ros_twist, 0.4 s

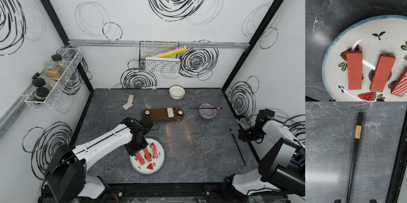R 263 -476 86, 20 -11 -97, 11 -99 13, 30. L 187 138 99, 0 1 -100, 53 -84 -1, 40. Camera -57 67 800, 64 -2 -77, -1 -100 1

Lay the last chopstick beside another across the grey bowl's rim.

right_twist: {linear: {x: -0.020, y: -0.021, z: 0.004}, angular: {x: 0.15, y: 0.05, z: -0.18}}
right_gripper: {position: 0.030}
left_twist: {linear: {x: 0.000, y: 0.000, z: 0.000}, angular: {x: 0.00, y: 0.00, z: 0.00}}
left_gripper: {position: 0.040}
